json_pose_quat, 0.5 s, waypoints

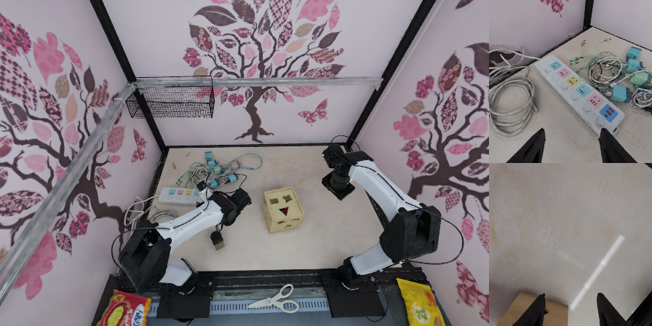R 291 -294 179, 14 -22 -97, -86 -52 0, 51. L 270 248 178, 64 60 -48, 68 -73 -1, 52. Camera -139 85 884, 65 -1 -76, -2 -100 -1
{"right": {"position": [0.291, -0.294, 0.179], "rotation": [0.064, 0.863, -0.488, 0.115], "gripper": 0.051}, "left": {"position": [0.270, 0.248, 0.178], "rotation": [0.190, -0.802, -0.312, -0.473], "gripper": 0.052}}

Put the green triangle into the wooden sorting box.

{"right": {"position": [0.299, -0.312, 0.178], "rotation": [0.068, 0.847, -0.515, 0.113], "gripper": 0.052}, "left": {"position": [0.271, 0.248, 0.178], "rotation": [0.190, -0.801, -0.313, -0.473]}}
